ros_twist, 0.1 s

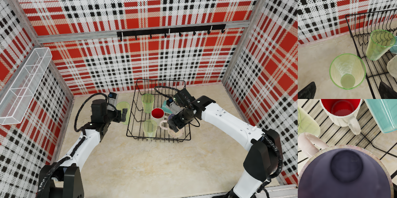R 354 -99 159, 30 21 -93, 56 -83 -1, 89. L 458 202 192, 80 -32 -50, -38 -93 0, 94. Camera -71 69 856, 65 -4 -75, -10 -99 -3

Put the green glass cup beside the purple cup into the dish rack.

right_twist: {linear: {x: 0.000, y: 0.000, z: 0.000}, angular: {x: 0.00, y: 0.00, z: 0.00}}
right_gripper: {position: 0.071}
left_twist: {linear: {x: -0.001, y: 0.002, z: -0.003}, angular: {x: 0.00, y: 0.00, z: 0.00}}
left_gripper: {position: 0.094}
